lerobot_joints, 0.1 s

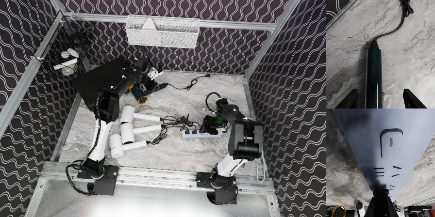R joints -1 97 56 -52 -27 86, 263 -236 51, -4 44 -90, -100 -4 3, 13. L joints -18 138 121 -40 23 29, 541 55 94, 35 -52 -78, -82 -57 2, 62. Camera -163 -30 988, 51 2 -86, 7 -100 1
{"right_j1.pos": -1.2, "right_j2.pos": 97.0, "right_j3.pos": 55.7, "right_j4.pos": -52.3, "right_j5.pos": -26.9, "right_j6.pos": 85.7, "right_grip.pos": 14, "left_j1.pos": -18.1, "left_j2.pos": 138.5, "left_j3.pos": 121.3, "left_j4.pos": -40.2, "left_j5.pos": 23.4, "left_j6.pos": 29.1, "left_grip.pos": 67}

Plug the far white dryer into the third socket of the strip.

{"right_j1.pos": -1.5, "right_j2.pos": 99.9, "right_j3.pos": 53.6, "right_j4.pos": -51.2, "right_j5.pos": -22.7, "right_j6.pos": 82.6, "right_grip.pos": 0, "left_j1.pos": -18.1, "left_j2.pos": 138.5, "left_j3.pos": 121.3, "left_j4.pos": -40.2, "left_j5.pos": 23.4, "left_j6.pos": 29.1, "left_grip.pos": 66}
